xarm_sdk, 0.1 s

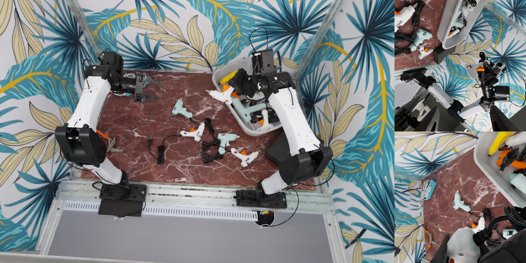R 377 -144 322, 56 46 -69, -12 -78 -61, 28. L 329 148 322, 14 -91 -38, 64 -21 74, 57. Camera -188 -31 951, 48 2 -88, 5 -100 0
right.set_servo_cartesian([376.5, -143.9, 322.5, -138.3, -22.8, -27.5])
right.set_gripper_position(259)
left.set_servo_cartesian([329.1, 147.7, 322.4, 117.2, 33.7, 24.8])
left.set_gripper_position(527)

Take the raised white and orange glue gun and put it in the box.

right.set_servo_cartesian([408.7, -212.7, 280.0, -153.3, -28.1, -16.5])
right.set_gripper_position(0)
left.set_servo_cartesian([332.2, 183.7, 303.6, 119.7, 6.8, 23.5])
left.set_gripper_position(532)
